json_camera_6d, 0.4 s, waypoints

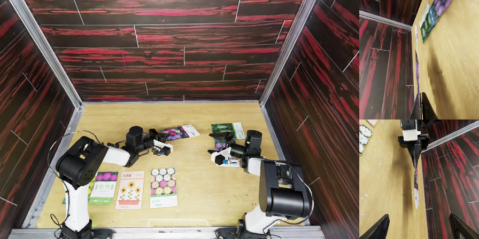R 141 107 861, -86 -22 45, 2 -92 -39, 81. L -55 79 946, 81 -26 53, -2 88 47, 4. Camera 883, -1 -63 -77
{"right": {"position": [0.141, 0.107, 0.861], "rotation": [-0.503, 0.331, -0.799, 0.023, -0.919, -0.395], "gripper": 0.081}, "left": {"position": [-0.055, 0.079, 0.946], "rotation": [0.590, 0.390, -0.707, -0.021, 0.882, 0.470], "gripper": 0.004}}

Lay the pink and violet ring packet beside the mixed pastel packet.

{"right": {"position": [0.139, 0.132, 0.836], "rotation": [-0.448, 0.450, -0.772, -0.014, -0.868, -0.497], "gripper": 0.081}, "left": {"position": [-0.046, 0.090, 0.917], "rotation": [0.339, 0.468, -0.816, -0.016, 0.870, 0.492], "gripper": 0.000}}
